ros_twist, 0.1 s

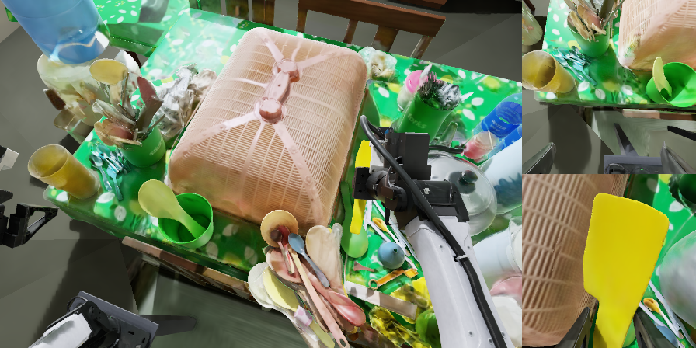R 500 -147 190, 52 16 -84, 27 -96 -1, 37. L 178 423 314, 56 -1 -83, 0 -100 1, 92. Camera 153 -18 768, 43 16 -89, 34 -94 0

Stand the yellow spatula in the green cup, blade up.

right_twist: {linear: {x: -0.112, y: 0.087, z: 0.159}, angular: {x: 0.21, y: -0.44, z: 0.30}}
right_gripper: {position: 0.034}
left_twist: {linear: {x: 0.000, y: 0.000, z: 0.000}, angular: {x: 0.00, y: 0.00, z: 0.00}}
left_gripper: {position: 0.092}
